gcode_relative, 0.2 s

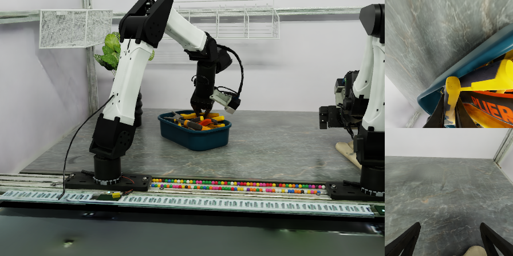R 377 -315 65, 90 3 -43, 3 -100 1, 92. L 390 109 68, 37 9 -93, -92 15 -35, 15. Camera -854 29 394, 96 8 -28, 9 -100 0

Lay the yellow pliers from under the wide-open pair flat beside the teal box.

T2 G91 G1 X-1.5 Y3.5 Z4.3 A0.8 B-2.0 C-0.1 S0.0
